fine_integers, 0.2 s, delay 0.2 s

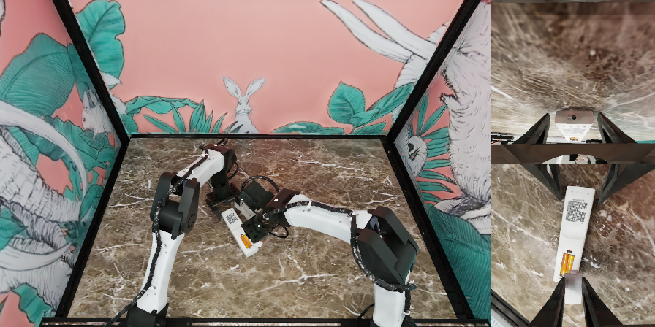R 268 40 66, 13 30 -95, 64 -75 -15, 24. L 369 123 15, -32 -17 -93, 52 -86 -2, 69. Camera -109 61 881, 63 0 -78, 1 -100 0
26787,4020,6640,-27172,-9653,-3211,2400,36895,12307,1506,29025,8161,-5484,6898

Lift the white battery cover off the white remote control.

26724,4467,11080,-21166,-12299,-5640,1878,36576,11939,4639,28768,8187,-5779,7236
